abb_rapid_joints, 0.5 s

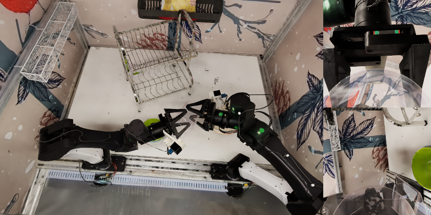R joints 40 43 46 -25 -30 78, 159 -68 291, 29 90 -33, -11 -31 -95, 73. L joints -72 68 23 57 -6 80, 133 -45 288, 40 -89 21, -10 -27 -96, 90. Camera -176 32 951, 47 2 -88, 7 -100 1
T_ROB_R: MoveAbsJ [39.6,43.3,46.3,-25.2,-30.5,77.8], vmax, fine, tool0;
T_ROB_R: g_MoveTo 72.7;
T_ROB_L: MoveAbsJ [-72.4,67.6,23.3,57.4,-5.8,80.1], vmax, fine, tool0;
T_ROB_L: g_MoveTo 89.8;

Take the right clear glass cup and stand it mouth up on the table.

T_ROB_R: MoveAbsJ [39.6,43.3,46.3,-25.3,-30.7,77.7], vmax, fine, tool0;
T_ROB_R: g_MoveTo 31.4;
T_ROB_L: MoveAbsJ [-72.4,67.7,23.3,57.1,-6.0,80.3], vmax, fine, tool0;
T_ROB_L: g_MoveTo 48.7;
